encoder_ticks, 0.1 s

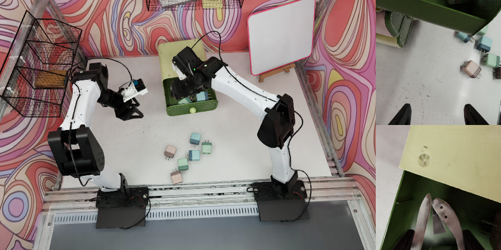R joints 45 117 114 -57 -2 23, 353 66 201, 32 40 -86, 43 -87 -25, 49. L joints 5 90 78 -76 37 72, 288 225 188, 8 -60 -80, -94 -32 14, 58. Camera -188 39 933, 47 0 -88, -4 -100 -2
2560,3381,3350,1396,2021,2313,49,2104,3068,2935,1187,2470,2871,58

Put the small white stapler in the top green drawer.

2564,3387,3329,1425,2036,2315,30,2104,3068,2935,1187,2470,2871,58
